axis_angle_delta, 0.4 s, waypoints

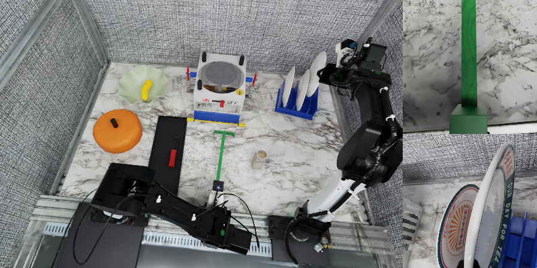R 510 -366 250, 75 27 -60, 10 -95 -31, 5. L 41 -14 58, 59 -5 -81, -8 -100 1, 20. Camera -161 22 871, 51 3 -86, 9 -100 1

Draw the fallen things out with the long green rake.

right position: -0.9 -3.9 -0.2; rotation: -0.69 0.70 -0.18 3.3; gripper: 0.0
left position: 0.0 0.0 0.0; rotation: -0.74 -0.66 -0.11 0.2; gripper: 0.0
